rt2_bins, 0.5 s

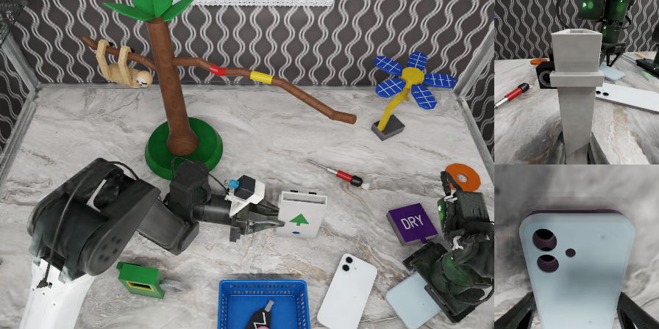R 204 -336 17, 6 -8 -100, -86 -51 -1, 77. L 329 -62 59, -12 -99 -8, -99 12 0, 20. Camera 0 4 714, 57 0 -82, 0 -100 1

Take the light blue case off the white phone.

0 128 128 128 128 128 128 157 128 128 128 128 128 128 255
